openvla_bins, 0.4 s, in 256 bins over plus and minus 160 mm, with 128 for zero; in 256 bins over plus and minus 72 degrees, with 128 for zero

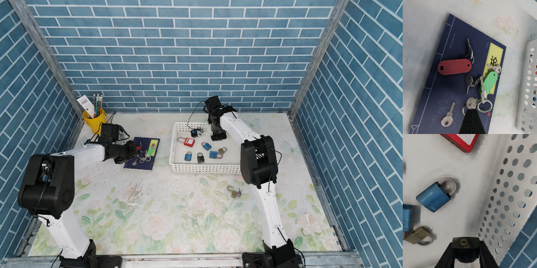R 69 1 1038, -2 28 96, -17 -95 28, 31. L -293 86 977, 30 13 95, 87 -44 -21, 2. Camera 868, 1 -64 -77

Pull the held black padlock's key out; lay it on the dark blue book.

127 144 145 128 127 128 0 128 128 128 128 129 128 69
